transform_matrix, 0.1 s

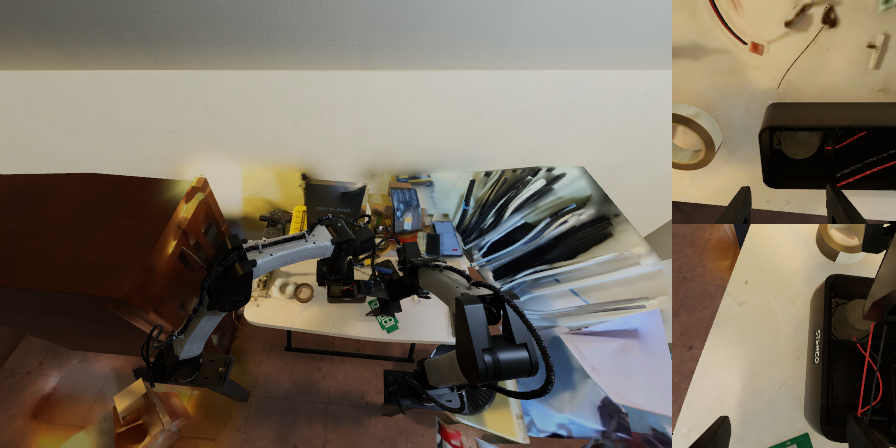R 204 -153 52, -7 66 -75, 98 19 7, 68. L 241 -51 68, -2 3 -100, 9 -100 -3, 45. Camera -126 -69 826, 62 3 -79, 8 -100 2
right matrix: -0.188 0.980 -0.072 0.204 0.728 0.188 0.659 -0.153 0.659 0.071 -0.749 0.052; gripper: 0.068
left matrix: 0.996 0.091 -0.017 0.241 0.092 -0.995 0.029 -0.051 -0.014 -0.030 -0.999 0.068; gripper: 0.045

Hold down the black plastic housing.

right matrix: -0.212 0.975 -0.072 0.208 0.686 0.201 0.699 -0.145 0.696 0.099 -0.712 0.064
left matrix: 0.995 0.101 -0.003 0.247 0.101 -0.995 0.005 -0.061 -0.002 -0.005 -1.000 0.064
